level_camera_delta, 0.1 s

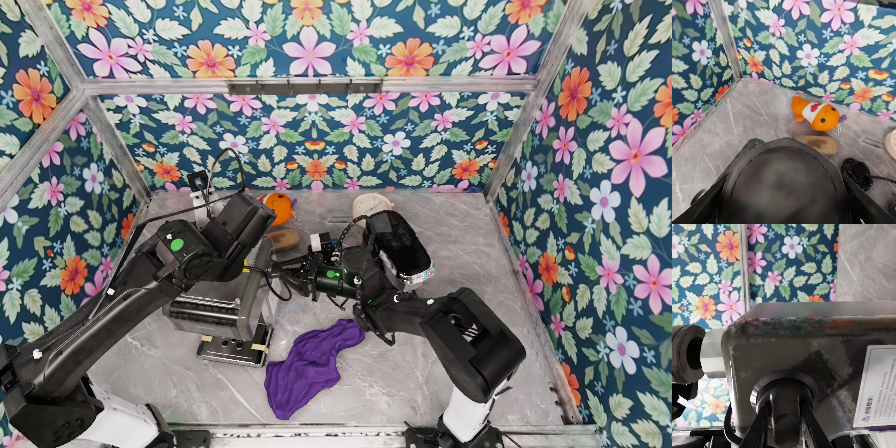R -123 680 419, -97 3 24, 3 100 -1, 21. L -228 536 439, -35 48 81, 92 0 39, 72. Camera 904, 0 78 63, 100 1 0

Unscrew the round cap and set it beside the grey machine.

R500500500500500500479 L498499499500500500459
